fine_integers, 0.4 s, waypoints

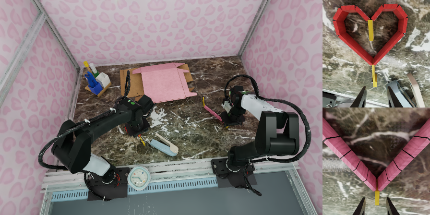R 204 -329 33, -2 0 -100, 5 -100 0, 31. L 181 138 74, 0 -1 -100, 41 -91 1, 30. Camera -164 39 869, 52 -2 -85, -8 -100 -3
20419,-32854,3295,-31374,-799,266,3052,18136,13834,7352,30610,6523,-50,2953

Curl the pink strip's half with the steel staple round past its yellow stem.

20847,-32967,1919,-31397,-920,-42,2974,18161,13835,7379,30610,6522,-50,2996
